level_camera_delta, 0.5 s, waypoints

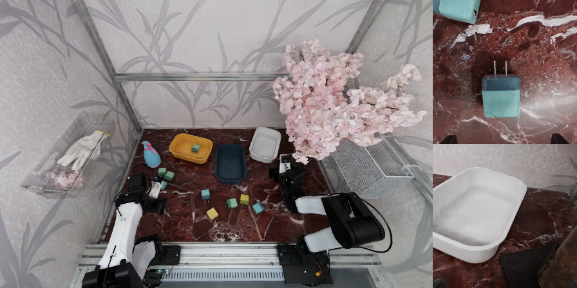R 333 760 492, 11 28 95, 98 -20 -5, 93. L -266 792 299, 6 95 30, 98 -1 -18, 69. Camera 879, 0 77 64, 100 0 0

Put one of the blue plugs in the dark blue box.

L500560522501499500501
